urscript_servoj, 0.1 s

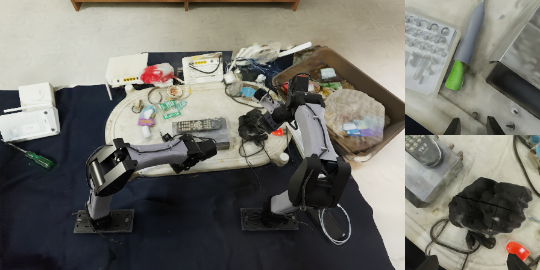R joints -9 87 76 -61 -21 -51, 337 -296 171, 33 33 -89, 71 -71 0, 67. L joints -62 116 81 -61 -25 -104, 231 37 37, 33 28 -90, 65 -76 0, 26. Camera -115 -49 916, 46 -1 -89, -1 -100 1
servoj([-0.1550, 1.5245, 1.3233, -1.0611, -0.3740, -0.8842]) # right
rq_move(69) # right
servoj([-1.0846, 2.0262, 1.4193, -1.0570, -0.4280, -1.8208]) # left
rq_move(182) # left

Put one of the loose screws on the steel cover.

rq_move(66) # right
servoj([-1.0751, 2.0464, 1.3800, -0.9745, -0.3924, -1.7982]) # left
rq_move(180) # left
